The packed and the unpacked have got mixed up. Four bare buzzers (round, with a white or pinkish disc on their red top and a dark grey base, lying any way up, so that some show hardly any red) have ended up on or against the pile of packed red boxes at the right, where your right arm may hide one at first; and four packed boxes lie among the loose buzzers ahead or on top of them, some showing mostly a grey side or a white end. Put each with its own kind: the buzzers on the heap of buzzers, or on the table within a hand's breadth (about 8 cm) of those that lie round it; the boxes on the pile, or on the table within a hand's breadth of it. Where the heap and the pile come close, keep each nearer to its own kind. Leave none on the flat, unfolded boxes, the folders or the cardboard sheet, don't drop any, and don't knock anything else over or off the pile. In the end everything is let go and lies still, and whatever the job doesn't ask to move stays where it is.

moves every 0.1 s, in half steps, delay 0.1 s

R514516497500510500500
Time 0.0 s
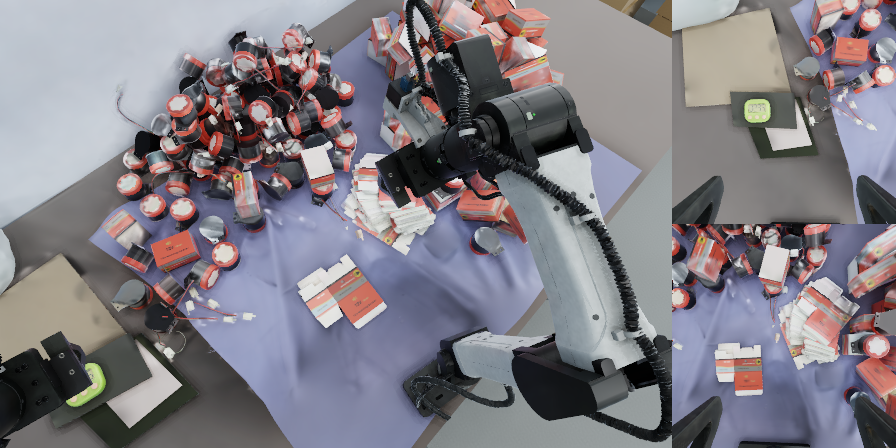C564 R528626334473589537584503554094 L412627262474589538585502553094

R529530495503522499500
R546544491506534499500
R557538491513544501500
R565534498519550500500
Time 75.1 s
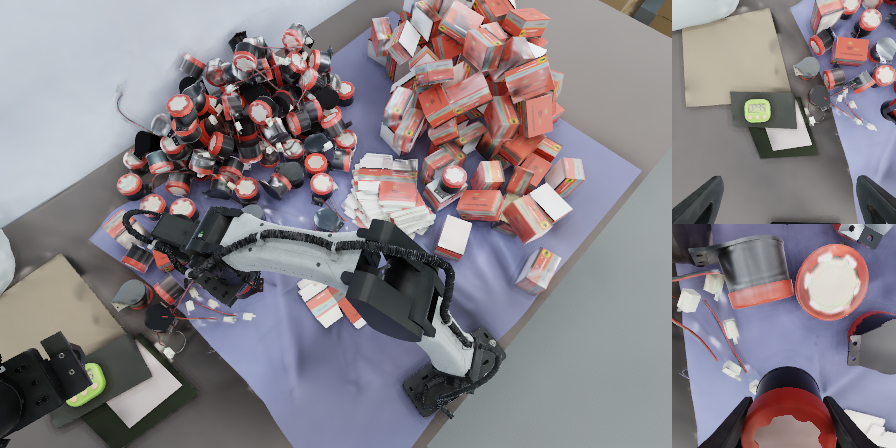C564 R455682308489599509559500580049 L412627262474589538585502553094

R480544513508502510500
R486548510506502506500
R490548508505502503500
R489542510507502504500
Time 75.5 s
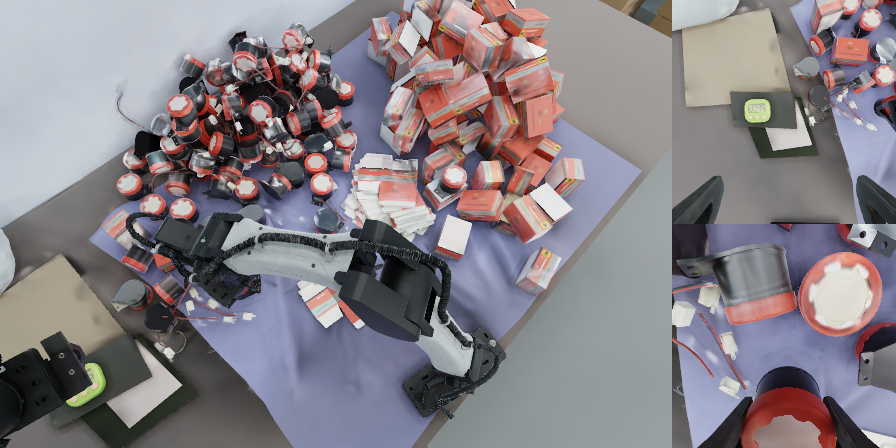C564 R453687309487599510560500580049 L412627262474589538585502553094

R489536510507502504500
R492534509505500503500
R492532509505500503500
R495534508
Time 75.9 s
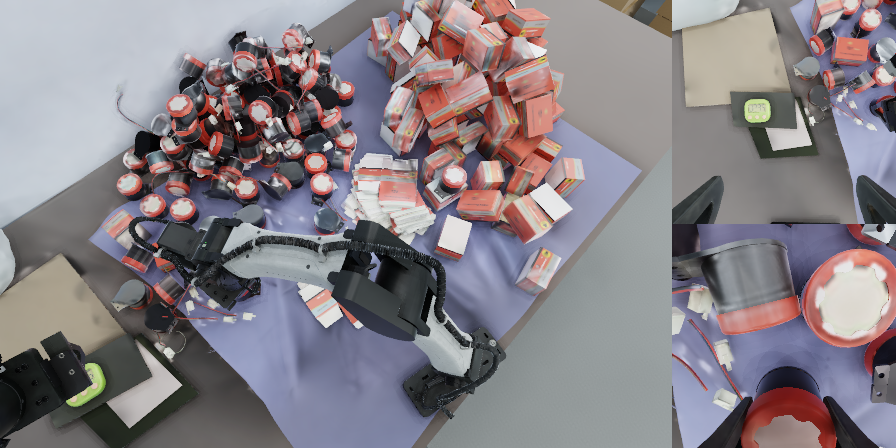C564 R452690309486599510560500580049 L412627262474589538585502553094

R497534508
R497528508
R495522508
R495518508
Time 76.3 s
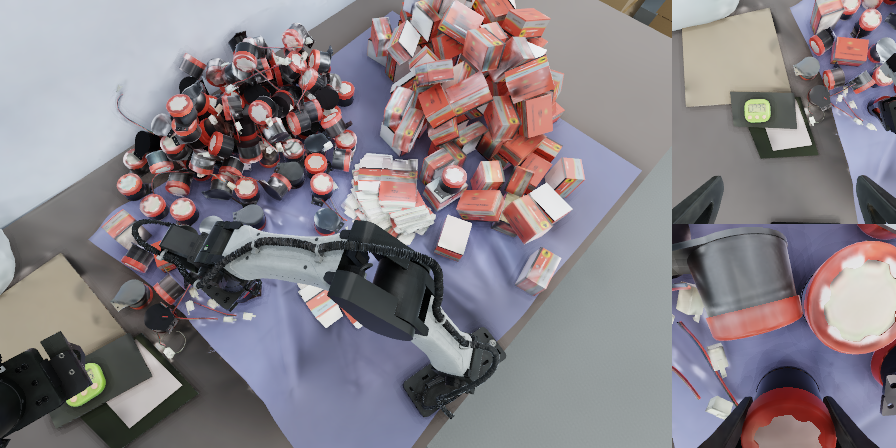C564 R452692309486599510560500580049 L412627262474589538585502553094

R495518508
R497516508
R497516508
R499514506
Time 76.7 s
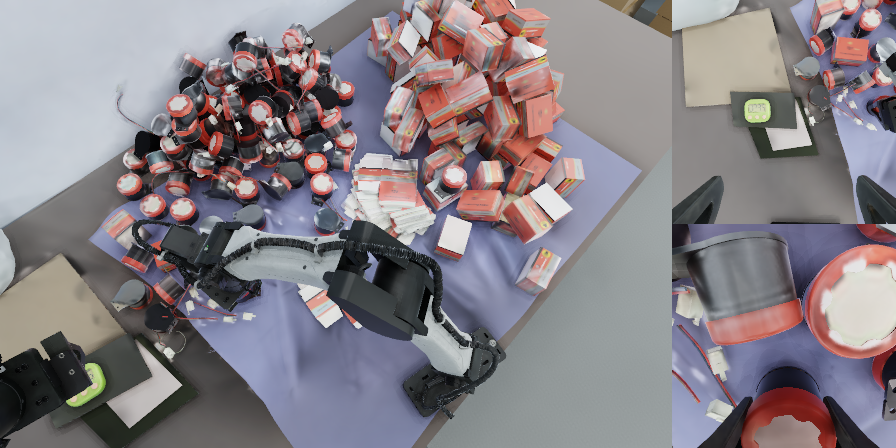C564 R452693309486598511561500580049 L412627262474589538585502553094

R499510506
R498504503
hold
hold
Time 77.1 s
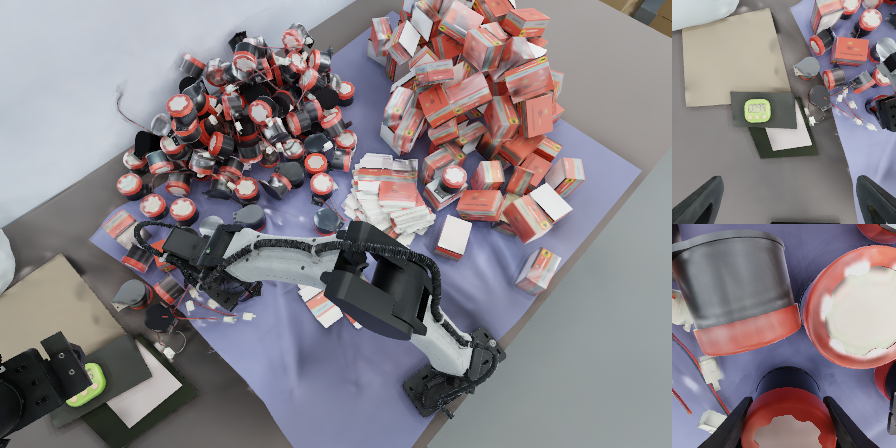C564 R452695310485598512561499579049 L412627262474589538585502553094

hold
hold
R503500499500500500514
R503500499500500500512
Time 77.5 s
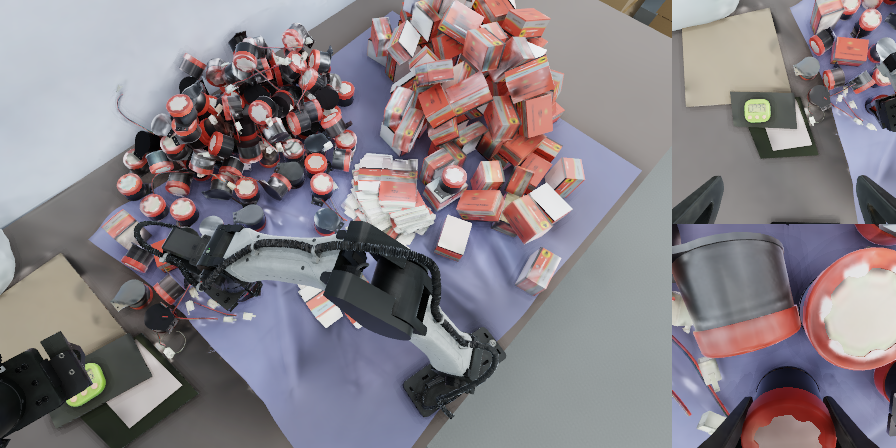C564 R452695310485598512561499579051 L412627262474589538585502553094

R500498500500500500507
R499496502
R497496501
R497496501
R501472498
R502450497
R505422496
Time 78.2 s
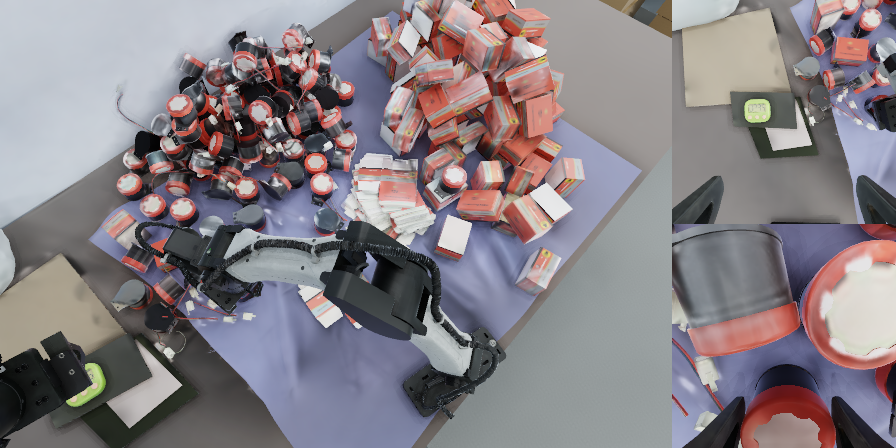C564 R452695310485598512561499579061 L412627262474589538585502553094

R505396496
R503388499503488507500
R504386505505478508500
R494394520507464511504
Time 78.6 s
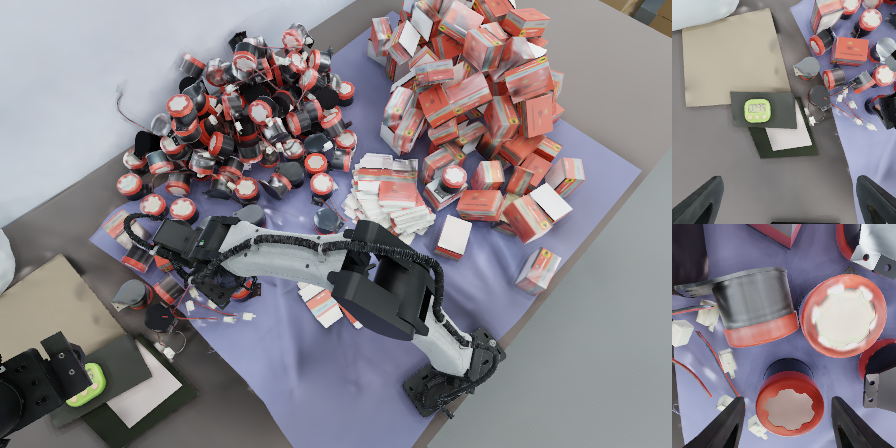C564 R450687310484598513559499580061 L412627262474589538585502553094

R484406533509454515500
R481426538507448519500
R479440537504446519500
R472446534501442524500
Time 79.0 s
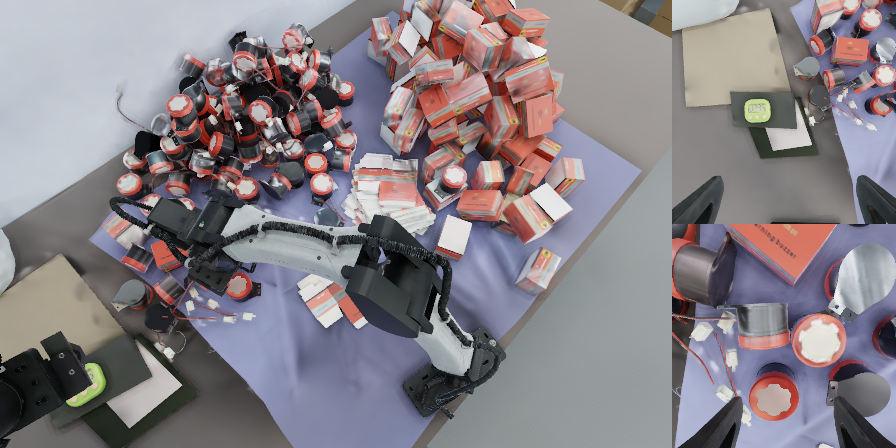C564 R448679316478596515544496590064 L412627262474589538585502553094

R457446532501440529500
R447452535500438533500
R441462538500436533500
R439480537499436532500
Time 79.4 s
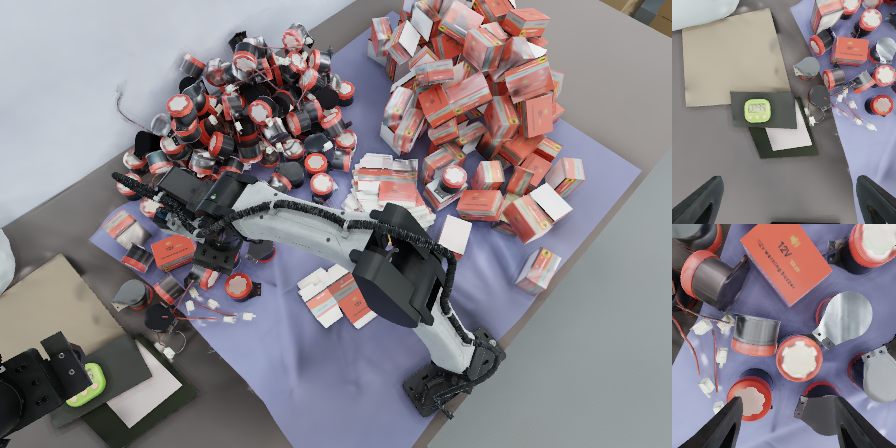C564 R446674323467594509521498598064 L412627262474589538585502553094

R438496535498436529500
R443502528496436528500
R440498524497436531500
R456490510496450526500
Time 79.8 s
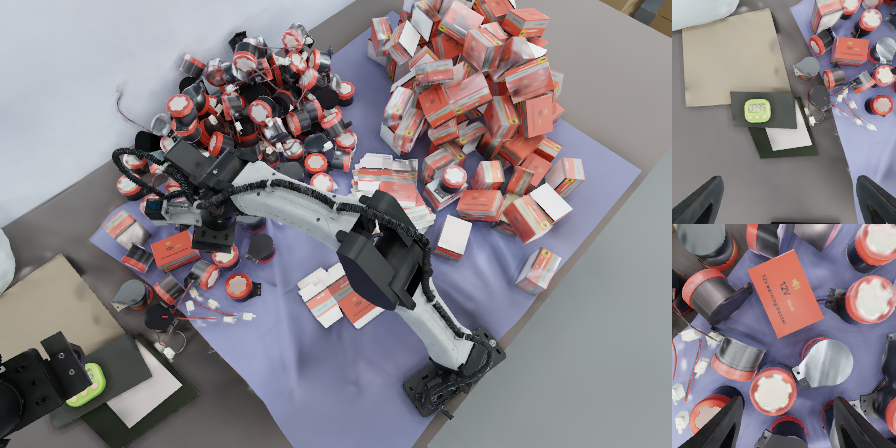C564 R439676330457591500495498600064 L412627262474589538585502553094

R463492503494456525500
R469494497492460521500
R468498499490462520500
R475504499488466516500
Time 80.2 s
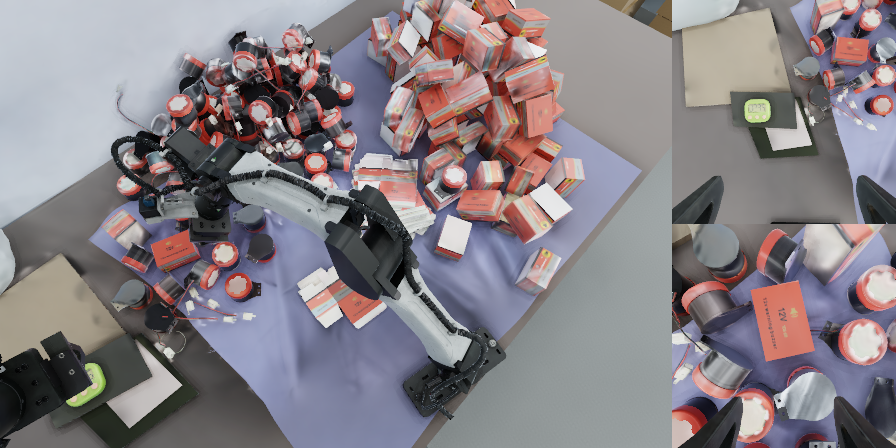C564 R433677334450586492477495597064 L412627262474589538585502553094

R485506493486470510500
R491506487486472510500
R492504486486474510500
R493504484485476509500
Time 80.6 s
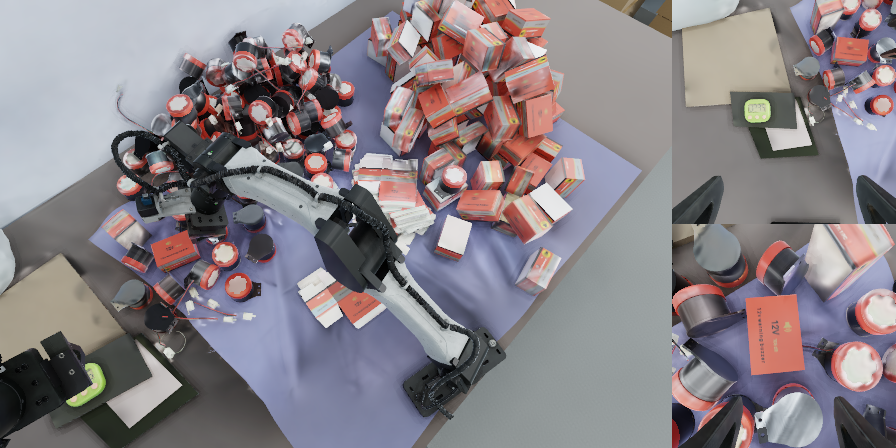C564 R429679336448584486466494594064 L412627262474589538585502553094

R493502489485478509500
R499500487486482508500
R505498484485486505500
R506494483486490503500
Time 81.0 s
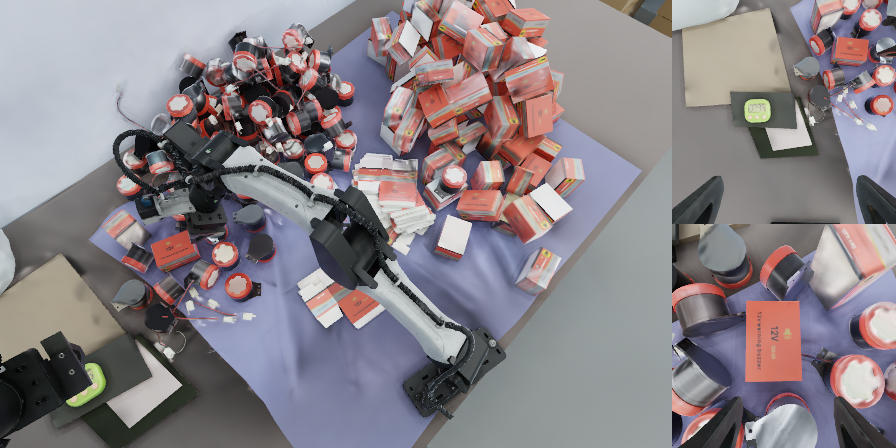C564 R427681336447583482459494591064 L412627262474589538585502553094

R503490483487492506500
R502492485488494504500
R504494486488494504500
R503496488488494504500
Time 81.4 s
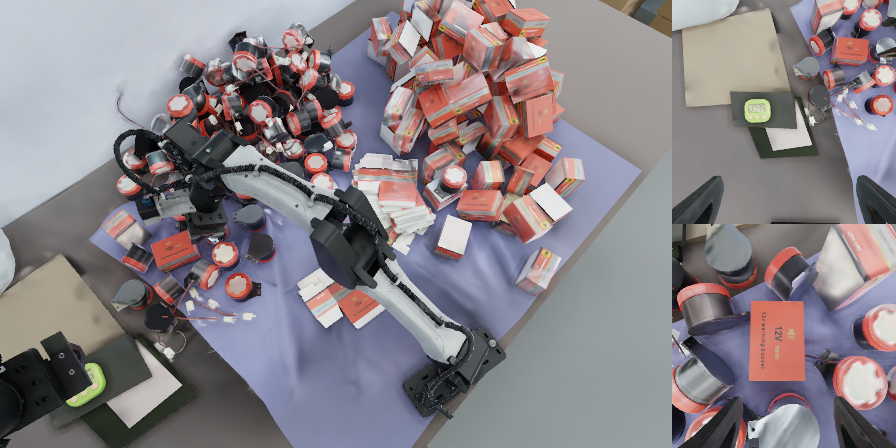C564 R427680336447582480458495591064 L412627262474589538585502553094

R503496492491496504500
R501496494493498503500
R499498494
R498500496
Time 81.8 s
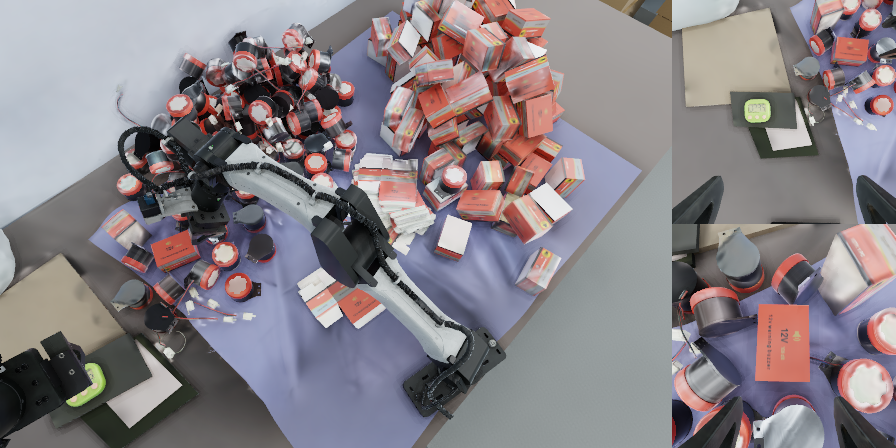C564 R428680335446580476456498590064 L412627262474589538585502553094

hold
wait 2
R485514493498502499500
R470528488496502500500
R456544484494504501500
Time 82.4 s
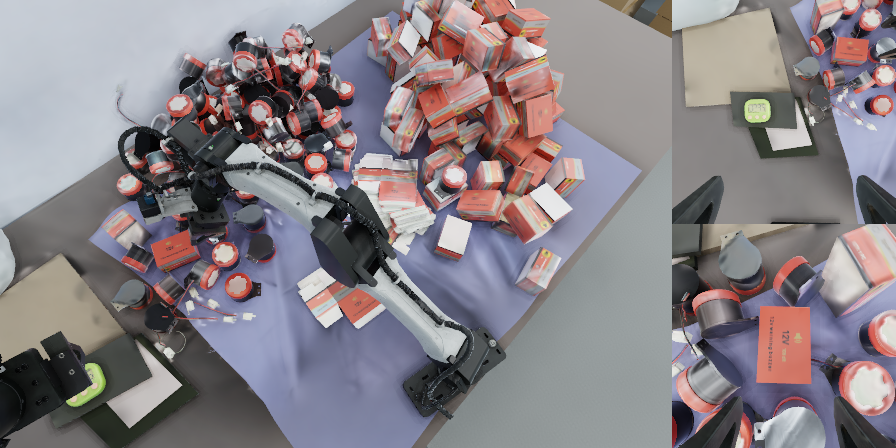C564 R427680335445580475456498590064 L412627262474589538585502553094

R449552475493506500500
R448550470494504501500
R441540477499504506500
R445526489502504508500
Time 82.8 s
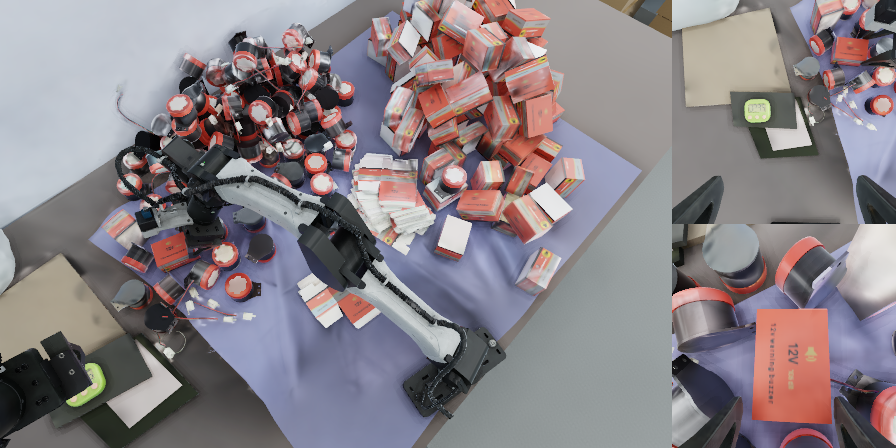C564 R423690331449581471456504590064 L412627262474589538585502553094

R450518497504506509500
R463506503504506509500
R472496504504506509500
R476490504505504508495
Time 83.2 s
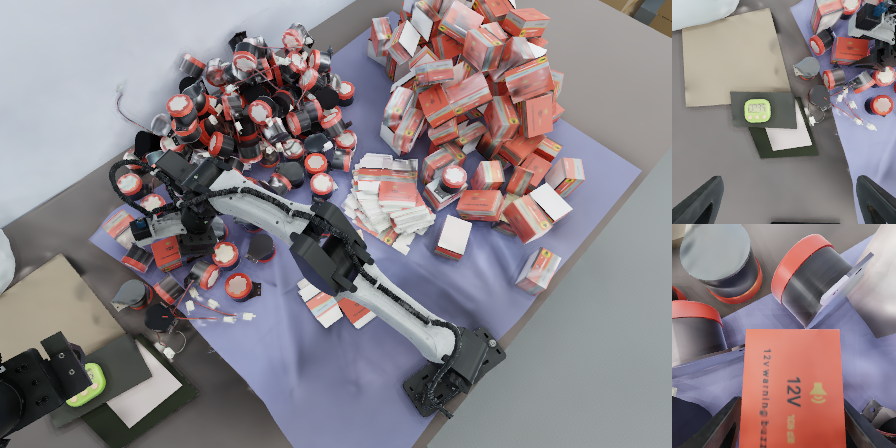C564 R419695329448580471457504590064 L412627262474589538585502553094

R479492503503504507495
R482494503503504507490
R483494501504504505490
R486496500502502504490
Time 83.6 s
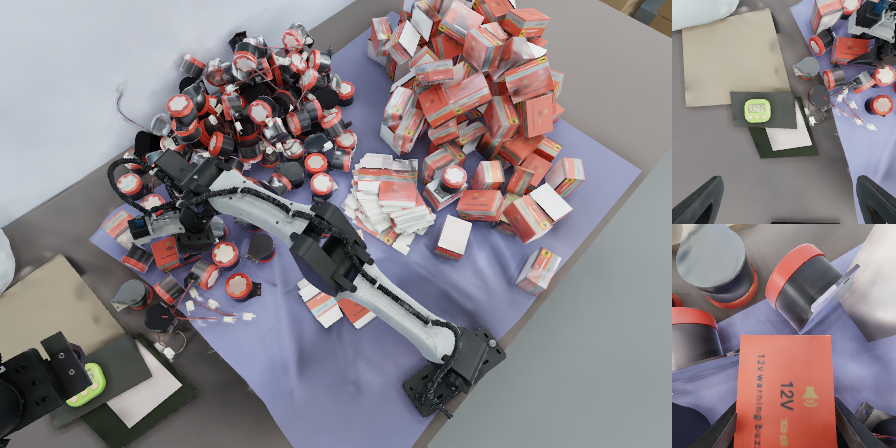C564 R418694330446580472457503590055 L412627262474589538585502553094

R491498499502502501490
R494500501502502501490
R497498505503502502490
R497498505503502502495
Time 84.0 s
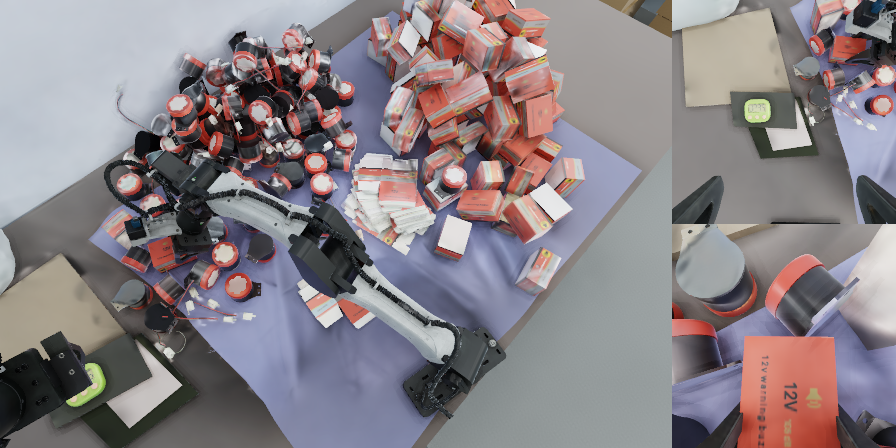C564 R416694329445579472458502591050 L412627262474589538585502553094

R502500504503500499495
R505484508503500502495
R507470511505500503505
R508452517506500506500
R512434522508500510500
R514414523509498513500
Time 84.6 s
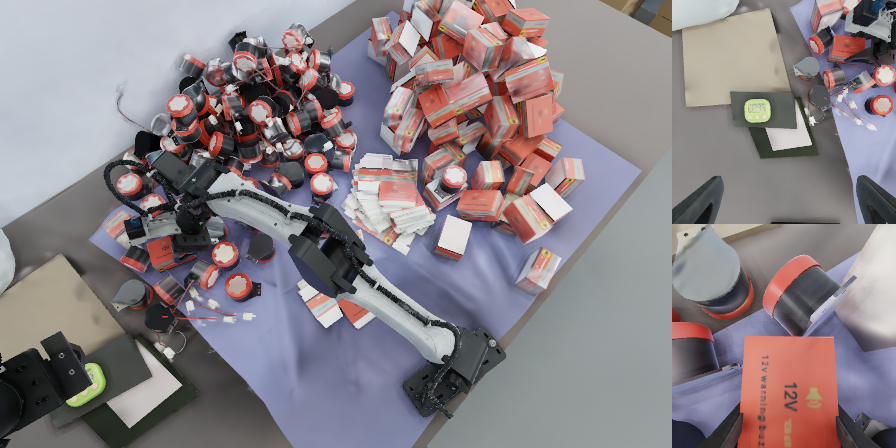C564 R416694329444579473458502591050 L412627262474589538585502553094

R516396524509498515500
R519376526510498518500
R521362523512498519500
R520380513509496515500
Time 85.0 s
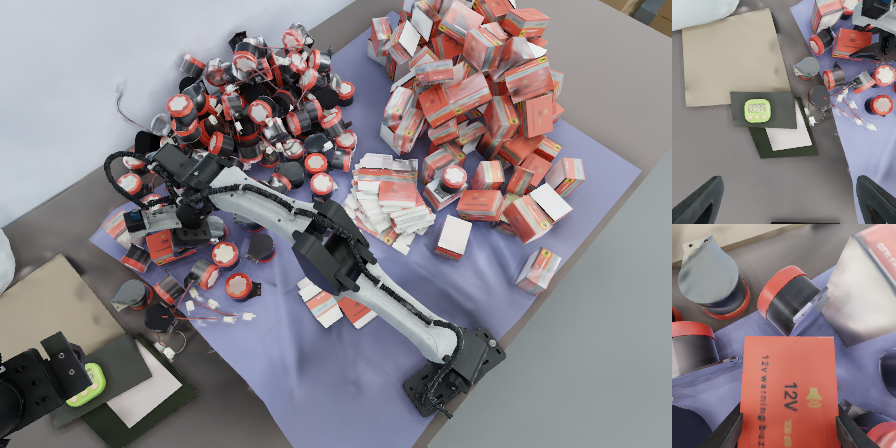C564 R417688332442577475459499591050 L412627262474589538585502553094

R518410504505496510500
R518440497503494507500
R518454497501494503500
R518456497
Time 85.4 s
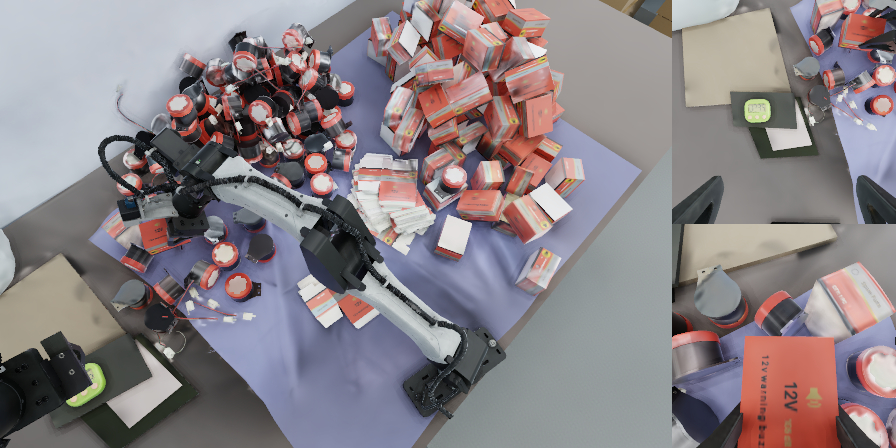C564 R417681333438576478460494591050 L412627262474589538585502553094

R518452497501496503500
R513454501501496506500
R508454503503498507500
R503464499501498506500
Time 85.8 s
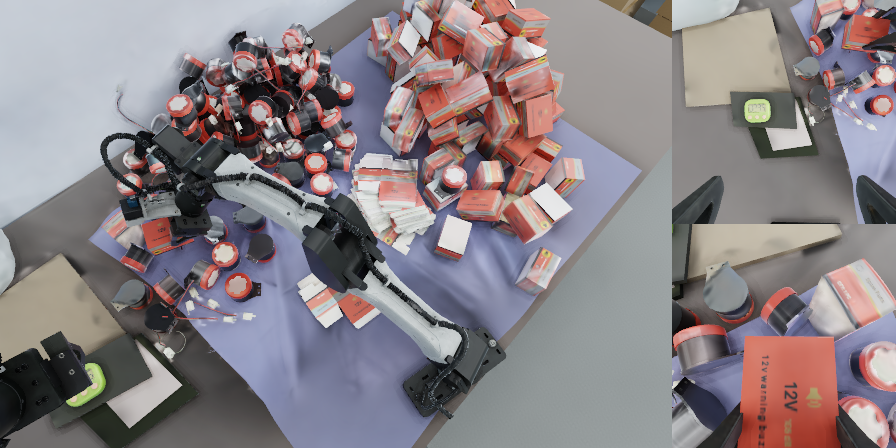C564 R419679333439576477459495591050 L412627262474589538585502553094

R499482497
R498500496
R499512497
R498514499
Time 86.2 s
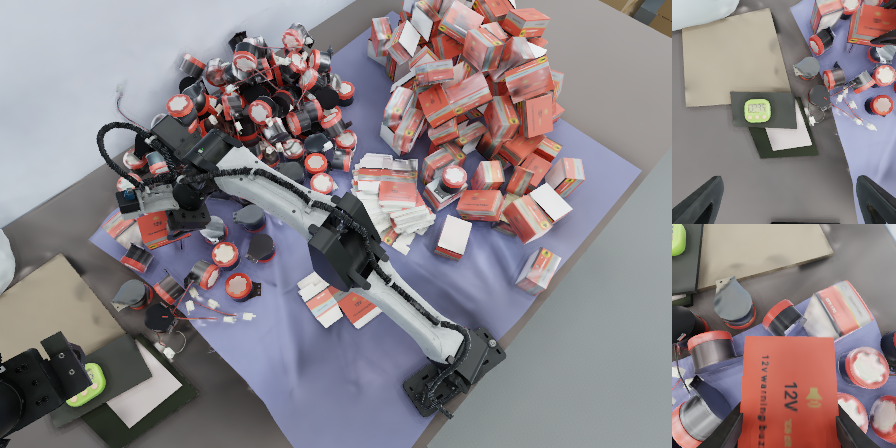C564 R419673333437574477458493590050 L412627262474589538585502553094

R498514499
R498514499
R498514499
R498514499
R498514499
R498512499
R499512502
R499512502
R499512502
R499512502
R499512502
R499512502
R499510502
R499506502
hold
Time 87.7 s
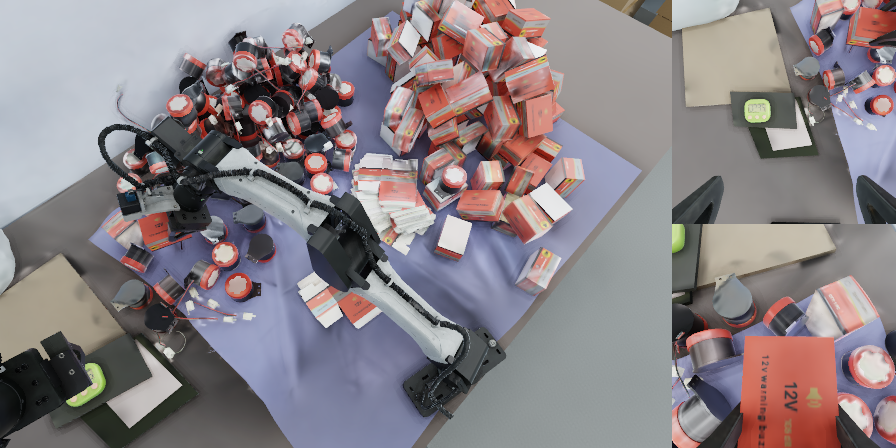C564 R419675333438575476458494591050 L412627262474589538585502553094

R499496502
R500496500
hold
hold
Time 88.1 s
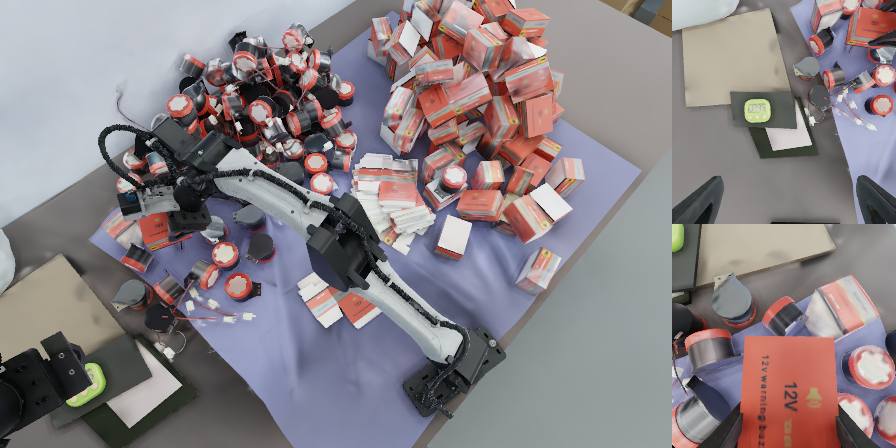C564 R419675333438575476458494591050 L412627262474589538585502553094

R511492497502506501500
R521486497502512501500
R540462492502522501500
R542410500510530511500
R547376508517538518500
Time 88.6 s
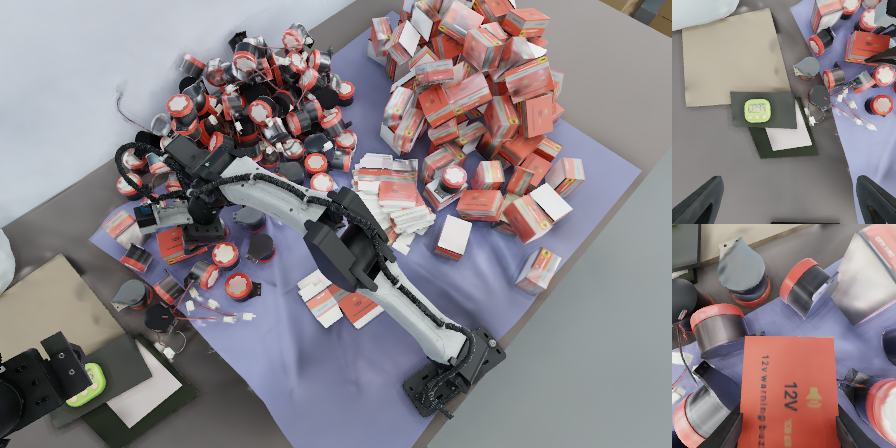C564 R426684329444579474462504592050 L412627262474589538585502553094

R552376511519544519500
R558396513517548515500
R564418514514550511500
R570434516512552507500
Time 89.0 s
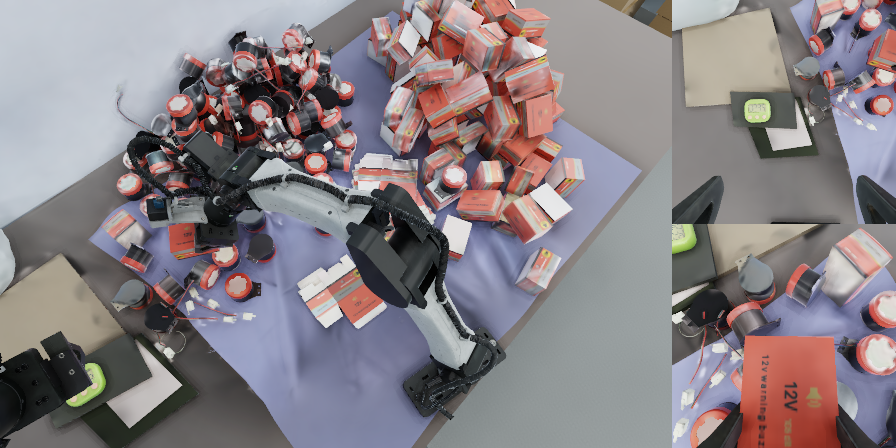C564 R438670326438578488481500598050 L412627262474589538585502553094

R576440514512554507500
R579440517513554510500
R580442519513554510500
R581446522513554513500
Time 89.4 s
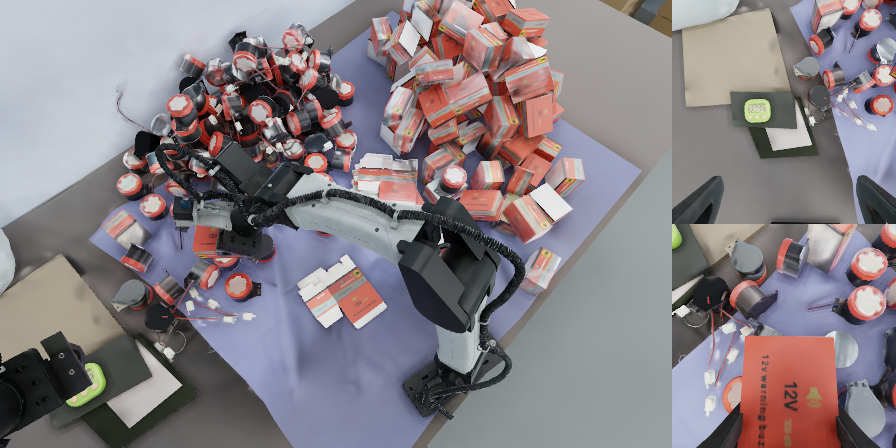C564 R452667323439579501502500600050 L412627262474589538585502553094

R584454524511556512500
R588464525513556510500
R588468525513556510500
R590470526513554510500
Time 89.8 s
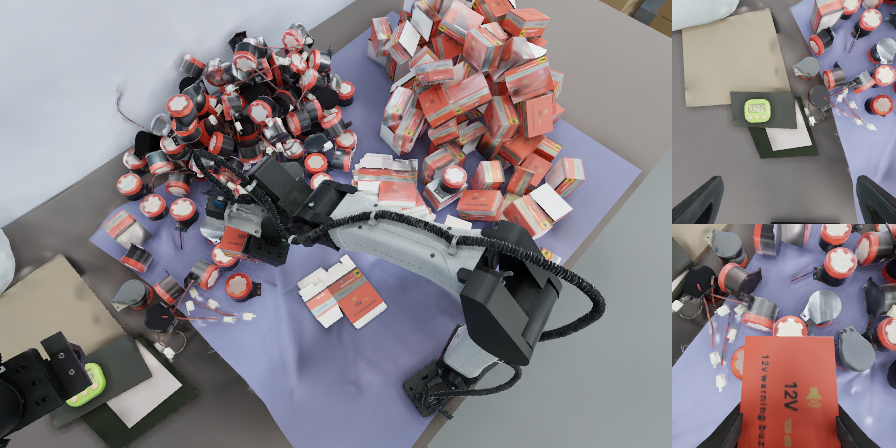C564 R464666322441579512521500598050 L412627262474589538585502553094

R592472527513554510500
R592474527513554510500
R593476525512554507500
R595480522512554507500
